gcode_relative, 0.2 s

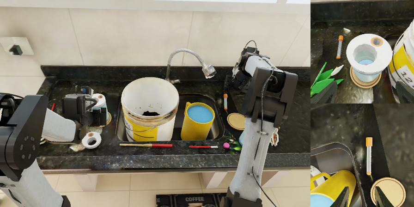R 530 -395 112, 37 -4 -93, -28 -96 -7, 41. L 409 217 115, 83 -2 -55, -3 -100 0, 92. Camera -120 6 702, 70 -6 -71, -4 -100 4

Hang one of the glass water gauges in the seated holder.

T1 G91 G1 X3.9 Y-2.5 Z-11.5 A-0.6 B-0.5 C0.0 S40.9
T2 G91 G1 X0.0 Y0.0 Z0.0 A0.0 B0.0 C0.0 S92.2
